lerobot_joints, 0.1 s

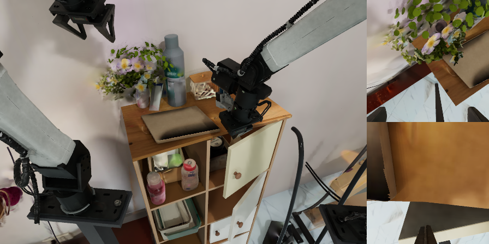R joints 48 107 62 -32 5 17, 255 -46 276, 21 10 -97, 50 -86 2, 0. L joints 0 74 93 -82 1 10, 269 305 566, 45 -2 -89, -16 -99 -6, 76. Camera -236 31 698, 79 12 -60, 11 -99 -5
{"right_j1.pos": 48.3, "right_j2.pos": 107.3, "right_j3.pos": 62.3, "right_j4.pos": -32.4, "right_j5.pos": 5.0, "right_j6.pos": 17.5, "right_grip.pos": 0, "left_j1.pos": 0.0, "left_j2.pos": 74.1, "left_j3.pos": 93.3, "left_j4.pos": -82.4, "left_j5.pos": 1.4, "left_j6.pos": 9.6, "left_grip.pos": 80}

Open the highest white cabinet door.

{"right_j1.pos": 47.9, "right_j2.pos": 110.4, "right_j3.pos": 61.2, "right_j4.pos": -27.4, "right_j5.pos": 4.7, "right_j6.pos": 17.3, "right_grip.pos": 0, "left_j1.pos": -10.3, "left_j2.pos": 72.6, "left_j3.pos": 90.4, "left_j4.pos": -80.4, "left_j5.pos": -7.1, "left_j6.pos": 5.6, "left_grip.pos": 67}
